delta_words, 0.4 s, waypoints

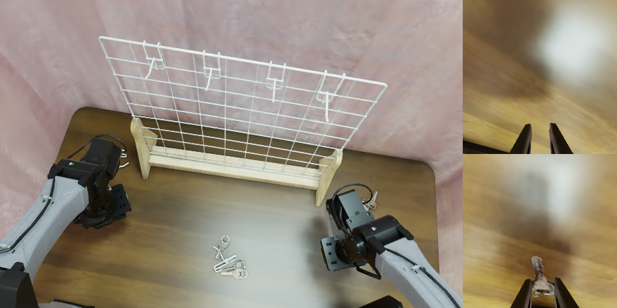R 251 891 135, -1 100 3, 98 1 18, 24. L -264 874 219, -1 100 -4, 91 3 42, 21. Camera 947, 1 92 40, 100 -1 0

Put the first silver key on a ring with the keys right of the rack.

R right 85 down 6 away 64 tipnear 2 cw 10 tipright 1 close 3 L right 93 up 6 near 36 tipaway 1 cw 33 tipright 1 open 1
